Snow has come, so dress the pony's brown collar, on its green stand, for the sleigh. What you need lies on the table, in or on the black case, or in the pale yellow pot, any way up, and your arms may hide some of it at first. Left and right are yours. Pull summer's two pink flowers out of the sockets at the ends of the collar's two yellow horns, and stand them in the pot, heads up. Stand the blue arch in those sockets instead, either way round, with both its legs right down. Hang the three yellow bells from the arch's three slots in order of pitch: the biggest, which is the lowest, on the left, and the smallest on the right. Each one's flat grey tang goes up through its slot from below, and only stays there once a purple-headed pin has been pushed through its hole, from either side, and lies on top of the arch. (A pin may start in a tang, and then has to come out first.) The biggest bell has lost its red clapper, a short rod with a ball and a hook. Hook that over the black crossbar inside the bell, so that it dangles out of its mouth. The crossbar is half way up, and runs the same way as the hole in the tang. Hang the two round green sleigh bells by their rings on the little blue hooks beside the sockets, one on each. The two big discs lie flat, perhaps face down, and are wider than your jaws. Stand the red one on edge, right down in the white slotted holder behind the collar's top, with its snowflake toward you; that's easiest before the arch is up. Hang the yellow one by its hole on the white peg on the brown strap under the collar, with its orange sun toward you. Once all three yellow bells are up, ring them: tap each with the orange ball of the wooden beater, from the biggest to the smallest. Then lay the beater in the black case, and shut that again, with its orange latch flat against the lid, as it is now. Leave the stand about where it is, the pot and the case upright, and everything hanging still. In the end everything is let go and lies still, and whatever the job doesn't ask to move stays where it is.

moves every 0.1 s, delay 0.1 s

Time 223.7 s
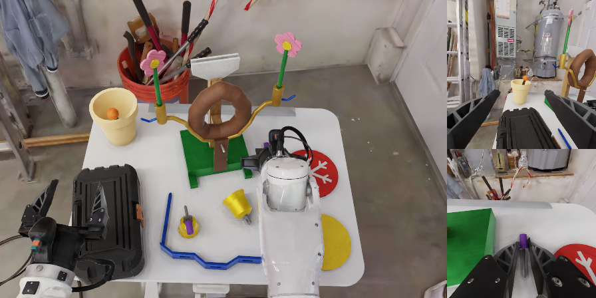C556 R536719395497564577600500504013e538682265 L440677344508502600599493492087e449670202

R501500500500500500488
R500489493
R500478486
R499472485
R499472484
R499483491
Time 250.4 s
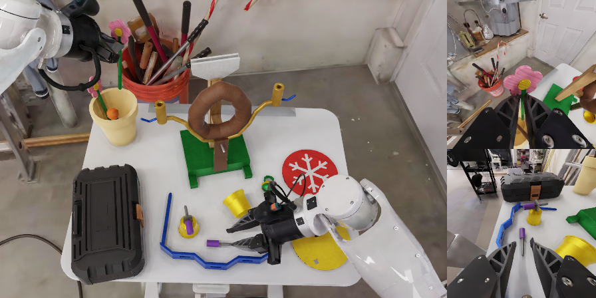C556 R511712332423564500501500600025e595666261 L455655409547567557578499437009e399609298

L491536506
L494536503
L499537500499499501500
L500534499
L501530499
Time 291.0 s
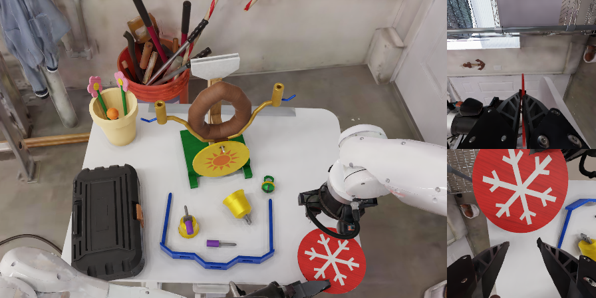C556 R563705344501599510400501498049e607599285 L559707308593500538500600500004e432668291

R528481517505496493500 L500504497
R529481516505496492494e506501490 L500502499
R530480516504495492494
R526481517505496493500
R526481517505496493494 L494489507503501502496
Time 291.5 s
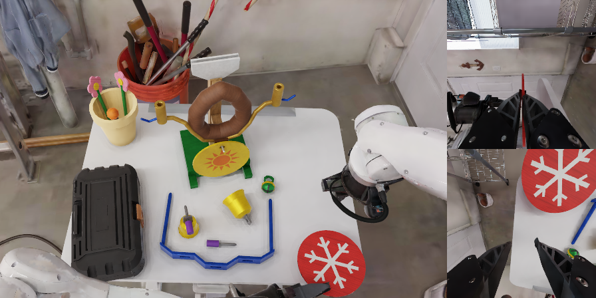C556 R577697351513598517402515489041e610598281 L559708307593501537500600499004e430666292

R527481516504495493494 L489477514507501503496
R528481516504495493500 L487468519509501502496
R528480515505495493494 L488469516508503503496
R527480516505496493495 L487469517509502503496
R527480516505496493500e500491495 L487468517509502502496
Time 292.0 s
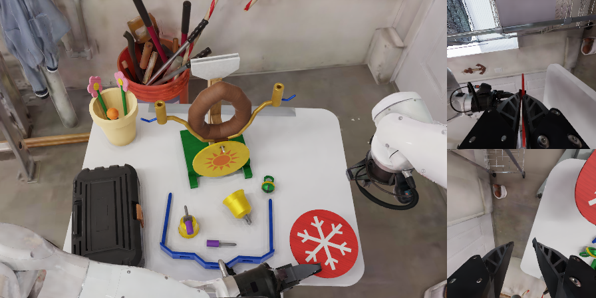C556 R590689357523594525406528480032e611597277 L552695316594502535493599513004e423656298

R517486511503498496500e497487498 L487470516509502503496
R508493505 L487470517509502503496
R503497503 L488469516509503503496e481477504
R502497503 L487470517509503503496e481477502
R502497503e495486502 L487468519510502503496
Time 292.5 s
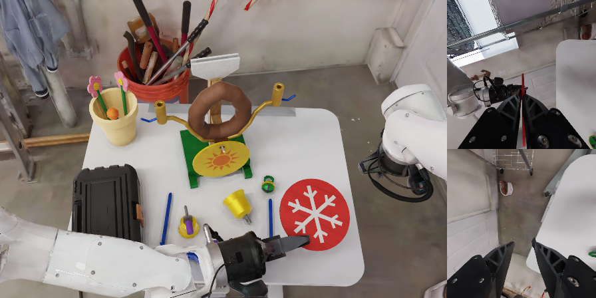C556 R593686359525593527408531478032e611594276 L545681324595504531487595528004e413643301

R502497504e493483503 L487469518510502503496
R504497502 L487469519510502503496
R502499501 L486471520510502503496
Re492484503 L486471520510502503496
Re490480505 L486472521510502504496
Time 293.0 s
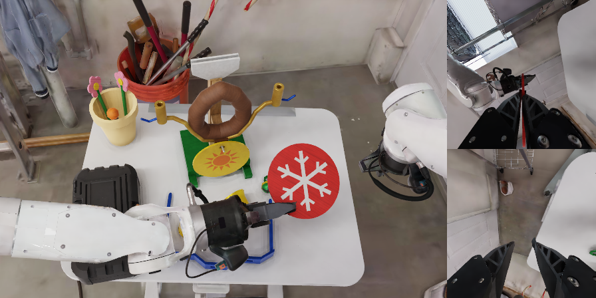C556 R593686360525593528407531479032e609591277 L537668333596506528482588544004e405630301

R503498500 L486471522511502504496
L485472522512502503496e487485492
L485473522512502503496e488487492
Re489482505 L484474525511501504496
Re487480506 L484473524511502504496
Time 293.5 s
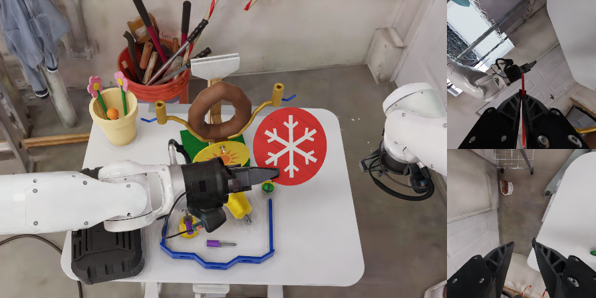C556 R593685360525593528407531479032e607587278 L529655344596509525477576561004e399621298

R503499499 L484473524512502504496
L484474525512502504496
L484474524512502504496
Re488484505 L483475525512502504496
Re487483506 L483475525512503504496
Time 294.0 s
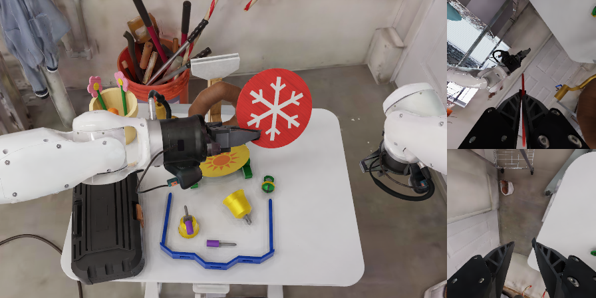C556 R593685360525593528407531479032e605583279 L520644355597513522474560576004e397613296

R502499500 L484478524511502504496
L484479525512502504496e499495499
L483479526513502505496e501496500
Re490488504 L484481524511501504496
Re489487504 L484482523511502504496
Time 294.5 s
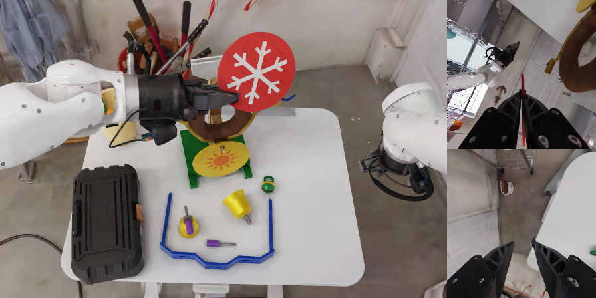C556 R593685360525593528407531479032e602580280 L511634367596518521473541587004e397609296

R502499500 L483483525512503505496
L485485523511502504496
L484486523511502504496
L482487526513503505496
Re492491503 L485488523511502504496
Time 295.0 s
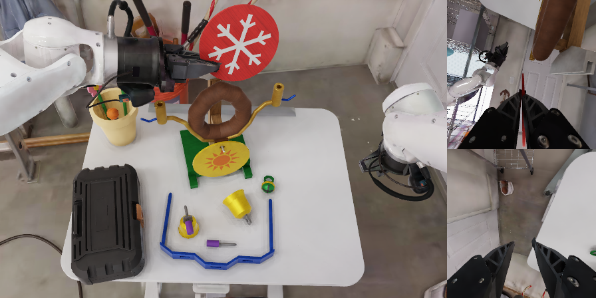C556 R594685360526593528408532479032e600577281 L502628379595523520476519595004e400605298

Re491491503 L487491519509502504496
L488492517509502504496
L488492517508501503496
L491494513506501503496
L494495510505501502496
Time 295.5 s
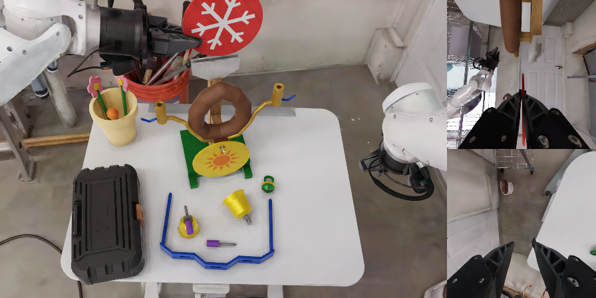C556 R594685360526593528408532479032e598575282 L496625387594527520478504597004e404603301

L496499507504501501496
Re494494502 L497504504
Re494494502 L498507502501501501496
L499507502
L499506503502500501496
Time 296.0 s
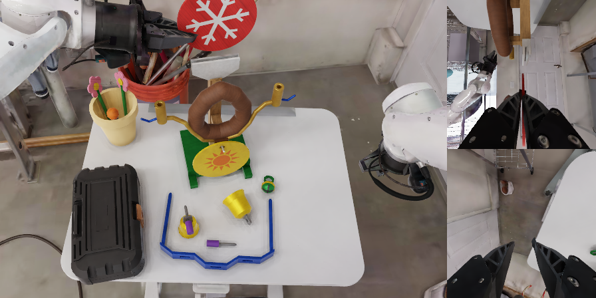C556 R594685360526593528408532479032e597574283 L494626389594527520479499598004e405603303

L498506503
L499503501
hold
hold
hold
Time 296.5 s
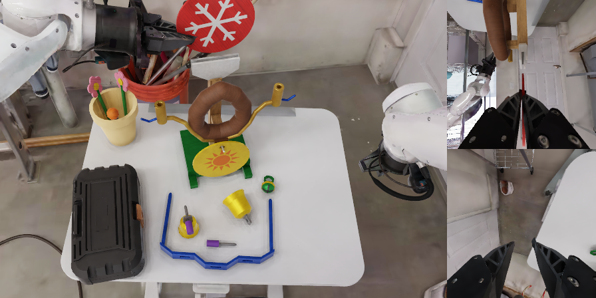C556 R594685360526593528408532479032e596574283 L494628390594528521479498598004e406604303

hold
L501502500
L500504501
L500506501
L500506501499501501496
L500506500
L500506501
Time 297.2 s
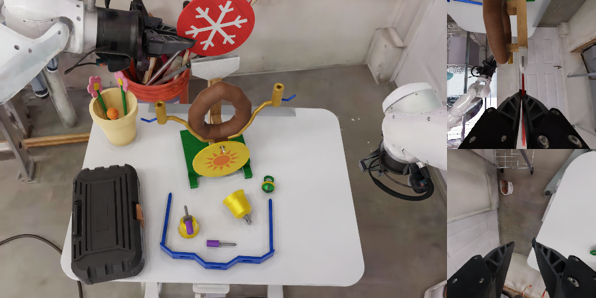C556 R594685360526593528408532479032e596574283 L494630390594529520480498598004e406604304

L500504501
hold
L500503500
L500506500
L500509500
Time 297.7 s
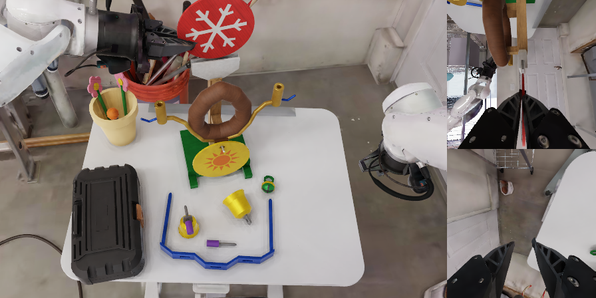C556 R594685360526593528408532479032e596574283 L494632390594529520480498598004e407605304

L500509500
L500511500
L500510500
L500510500
L500506500
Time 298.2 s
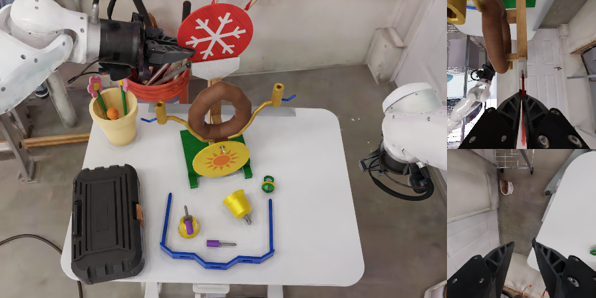C556 R594685360526593528408532479032e596574283 L493637390594529520479498598004e407607304

L501505500
L501506499
L500508499
L500507499
L500505500
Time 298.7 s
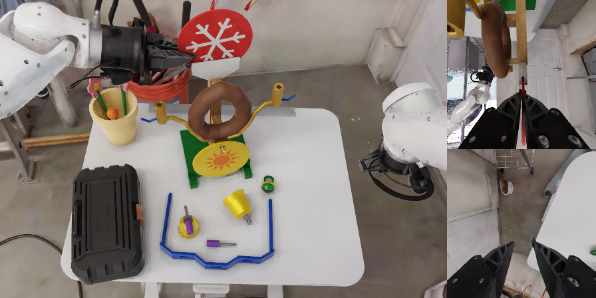C556 R594685360526593528408532479032e596574283 L493639390594529520479498598004e407608304

L500503500
L501502499
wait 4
R487503495497495499500 L500501500499500500518
R473507489494490498500 L500501500499500500518
R469509487494489498500 L500500500500500500513
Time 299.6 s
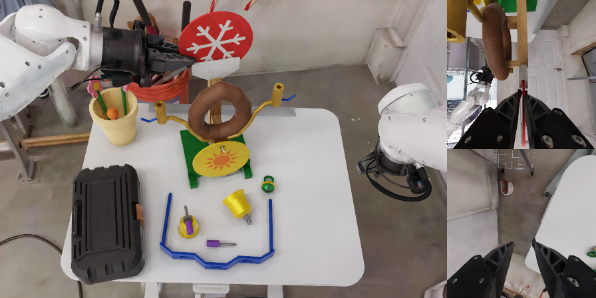C556 R589686358525593526410532472032e594573284 L494641390594529520480499598019e407608304

R469509487494489499500 L499497501
R468509487493488498500 L499497501
R470508488493489498500 L499497501
R470508488494489499500 L491496499
R468508488494488498500e477493515 L483494497
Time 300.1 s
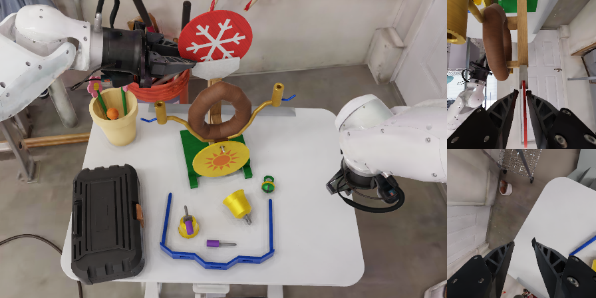C556 R574690351524595520418531452032e587571290 L492640390594529520480499598021e406608304

R469508487493489498500e474493516 L481494497
R470508488493489498500 L483495496
R469509487493489498500 L481495496
R470508488494489499500 L482495497
R469508487494489499500 L490497498
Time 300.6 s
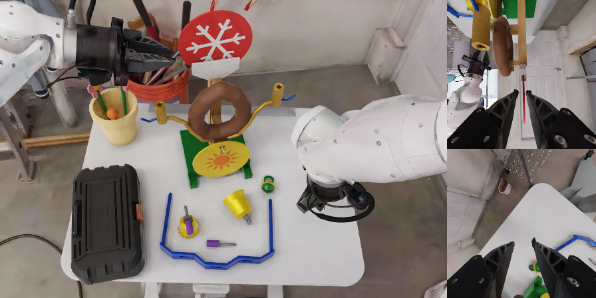C556 R558694344523596514430526433032e576570297 L482637388594529520479499598021e402607301

R468509487493489498500e468497514 L498500499
R469509487493489498500e465497513
R471508489494489498500
R469508488494489498500
R470508489494489499500
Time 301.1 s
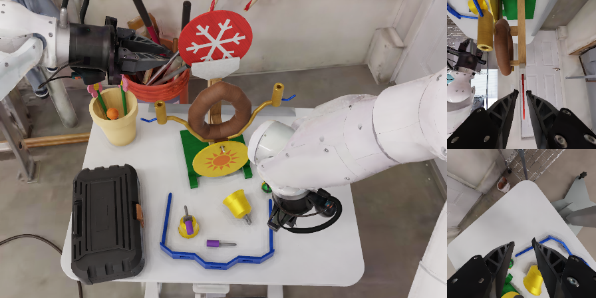C556 R543699337525597507446520418032e562570302 L482636388594529520479499598021e401607300

R469508488494489499500e466502508
R468508488493489498500e460501507
R471507489494489498500
R471508490495489498500
R468509488494489498500e465507504
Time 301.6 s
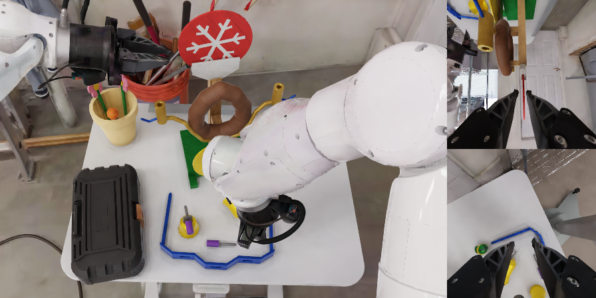C556 R528702331528596501463512408032e546573306 L482636388594529520479499598021e401607300

R469508488494489499500e462505501
R471507490494489499500
R470508489494489498500
R471508490494490499500e470510499
R481505494496494500500e476504496
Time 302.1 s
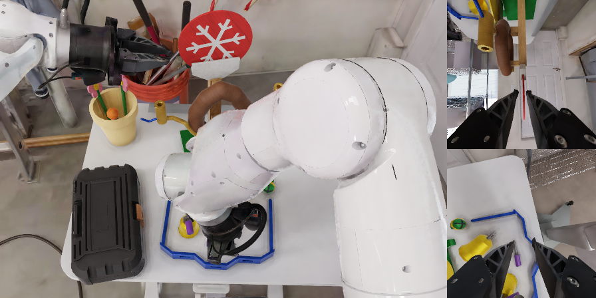C556 R512707323530595495482500402032e532577306 L482636388594529520480499598021e401607300

R488503498499495499500
R487503497498495499500
R485504494497495499500
R488503496498496499500
R490502496498497500500
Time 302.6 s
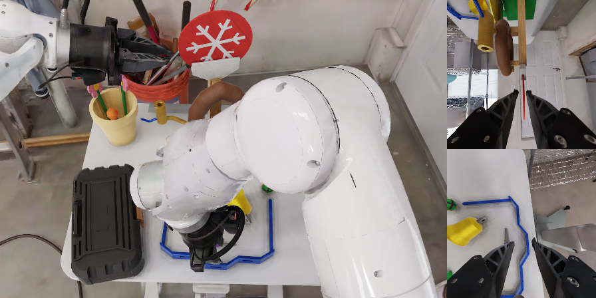C556 R506708321533594494490497401032e524580305 L482636388594529520480499598021e401607300

R492502497498497500500
R493502497499497499500
R492502497499498499500
R492502496498498500500
R494502498
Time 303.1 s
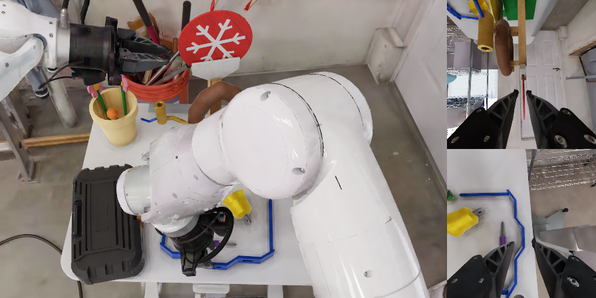C556 R503709320534594492494494400032e521582305 L482636388594529520480499598021e401607300

R497501499
hold
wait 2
R503510499
R506520499
R509525498500499500500
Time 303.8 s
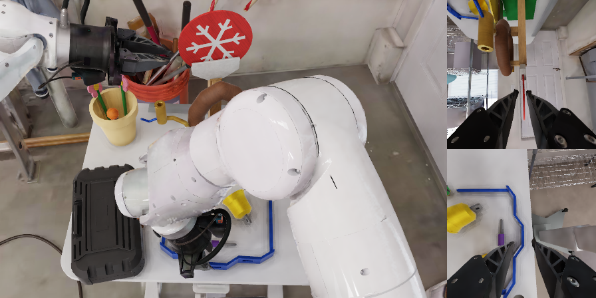C556 R503713319533594492494494400032e521584306 L482636388594529520480499598021e401607300

R509525498
R506515498
R502505500e504505504
R500500502500500500469e504502502
R499500500500500500469
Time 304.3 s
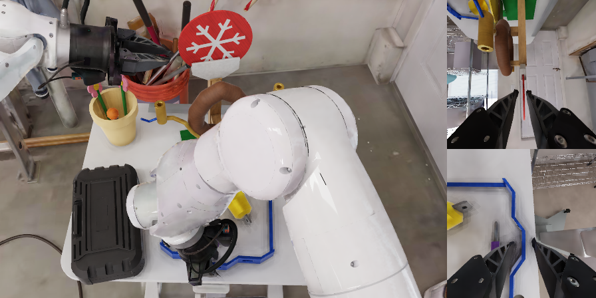C556 R505719319534594493495494400017e521589309 L482636388594529520480499598021e401607300

R499500500500500500484
hold
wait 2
R500487500
R500473500
R500467502
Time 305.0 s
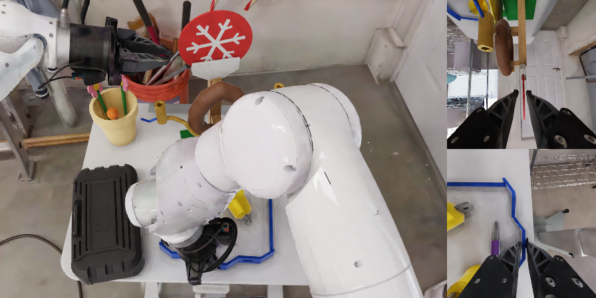C556 R505714319534594492495493400006e522585308 L482636388594529520480499598021e401607300

R500467501
R501467501
R500467502
R500480501
R500493501e497492493
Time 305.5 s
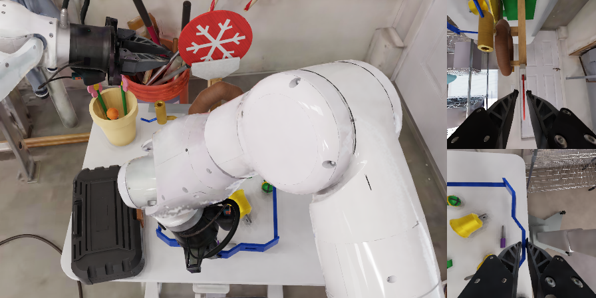C556 R505699319533594493495494400006e525575303 L482636388594529520480499598021e401607300

Re496497496
R502500501
hold
hold
R498485497500501504496 L497503495494498498505
R495471494499501509496 L494506490489497496505
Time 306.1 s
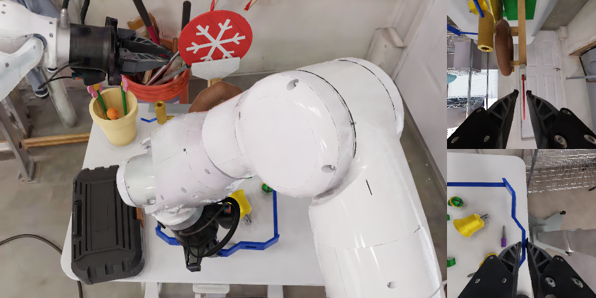C556 R505697318532594492495493400006e527571300 L482637387594528520479503598023e400607299

R494470495499500509496 L493507491490497497500
R495470495500500508496e513473478 L494507491490498497506
R494467493499500510496e513471473 L493507489488497496505
R497469496500500508496 L493508490489497496500
R498470496500500508496 L493508489489497496506
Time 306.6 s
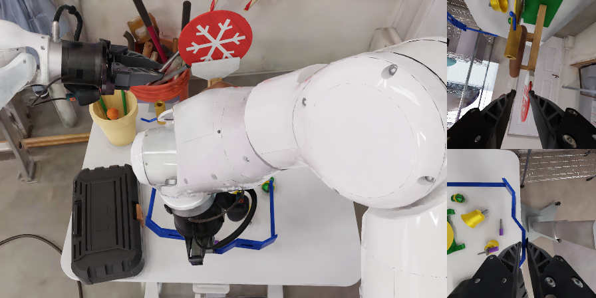C556 R502681315515598490496490401006e537559292 L478641381595525519475524594030e396609295

R494467494499500509496 L492509488486497495506
R496477497500500506496 L494507492491498497500
R496479499500501506496 L494507490490498497505
R496474497499502509496e518489482 L492508487486496495505
R496470501499503511496e522489481 L490512486484495495507
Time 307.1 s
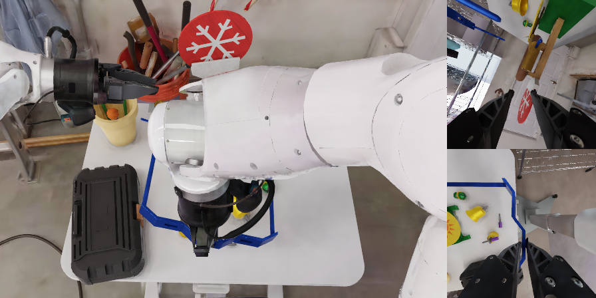C556 R500668313501599487496487401006e548553285 L475645376596522519473546584039e392611291

R500471503498505510496 L491511485484496495505
R500472506498507510496 L492508488487497495506
R499472507498508511496 L494507491490498496500
R500473509497509512496 L495506492491498497505
R501473512496510512496 L494506493491497498500
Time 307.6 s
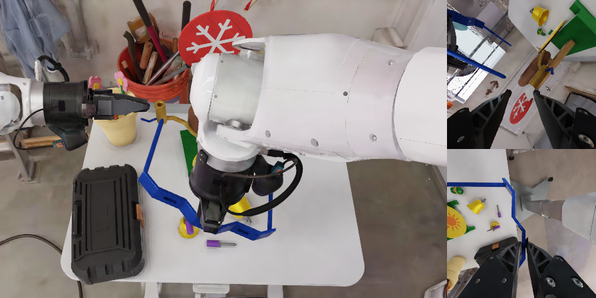C556 R500653315480596483486480403006e561551279 L472649369596518519474567570047e388613285

R502474515496512512496 L495506493492498498500
R503474516496513513496 L496505493493498497500e495507492
R504476517495513512496 L495505494493498497500e495507492
R504477518494514512496 L495503495494498498500
R504479517495513512496 L496502495495498498506
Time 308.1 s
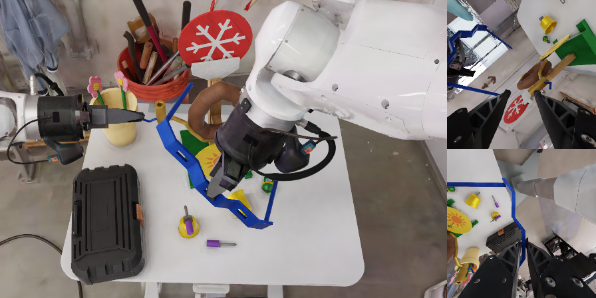C556 R501640323455587481471466411006e574553276 L470652366597517520474577559049e386615282

R504481516495512511496 L497502495495498498506
R504482516495512510496 L497503496495499498500
R504482516496512510496 L497503496495499498500
R504482516496512510496 L496503497496499499500
R505481516495512510496 L496503497497499499500
